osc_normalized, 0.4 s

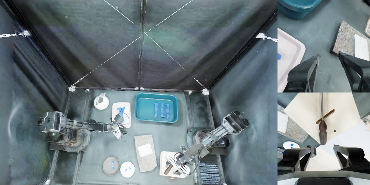R -204 -198 173, -28 24 -93, -66 -75 0, 46. L 50 87 89, 11 -78 -62, -76 -47 45, 34. Camera -219 19 1258, 45 -1 -89, 2 -100 2

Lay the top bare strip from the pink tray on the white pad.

[0.000, 0.000, 0.000, 0.000, 0.000, 0.000, -0.52, 0.196, 0.087, -0.010, 0.222, 0.258, 0.329, -0.11]
